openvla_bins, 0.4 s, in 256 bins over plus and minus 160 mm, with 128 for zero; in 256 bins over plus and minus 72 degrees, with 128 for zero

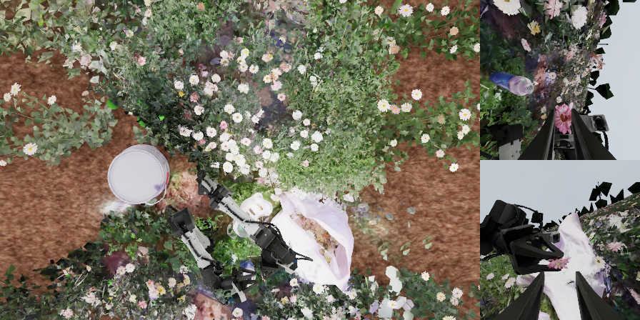R 65 485 1658, 96 -21 -17, 26 88 41, 44. L 105 469 1651, -16 87 46, -4 46 -89, 23. Camera 2015, 2 2 -100

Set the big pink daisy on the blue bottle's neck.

128 128 128 128 128 128 118 128 128 128 128 128 128 58
